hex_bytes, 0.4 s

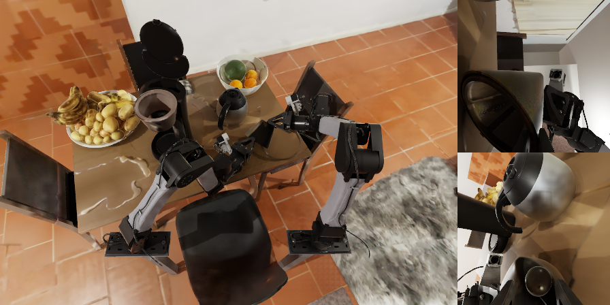R 193 775 631, -85 39 36, 51 79 35, 39. L 105 796 554, 63 -12 77, -8 -99 -9, 11. Camera 885, 1 85 53, 100 -2 0

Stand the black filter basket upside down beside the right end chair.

7FE8027FC800800800917800800800800800800FFF
